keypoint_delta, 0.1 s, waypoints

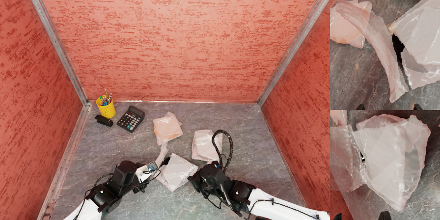R 121 771 272, -52 71 47, 53 70 -48, 0. L -71 750 298, 45 63 63, 54 37 -76, 46. Camera 870, 1 76 65, 100 -2 0

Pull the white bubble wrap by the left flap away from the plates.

R500499501498499500503505495 L534495483493512521421464545
